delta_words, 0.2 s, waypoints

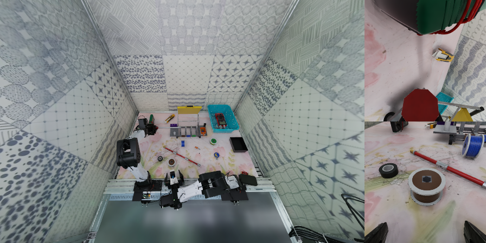R -69 848 185, -22 36 91, 97 -1 24, 87. L -246 786 564, 34 67 66, -1 -70 71, 18. Camera 887, 0 77 63, 100 0 0

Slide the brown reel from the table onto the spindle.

R left 4 up 9 away 20 tipaway 4 cw 1 tipleft 1 open 1 L left 3 tipleft 1 close 14
